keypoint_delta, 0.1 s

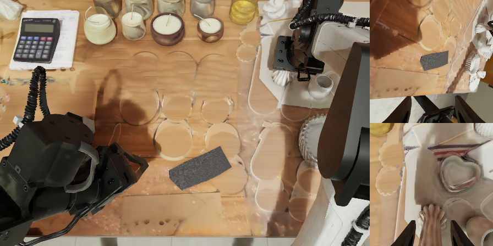R 246 557 458, 9 86 50, 98 0 -19, 45. L -93 480 158, 49 77 41, 71 -63 32, 56. Camera 626, 0 88 47, 100 0 0

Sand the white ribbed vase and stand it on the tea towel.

R498497493495504495504503495 L500500500503497501497503499
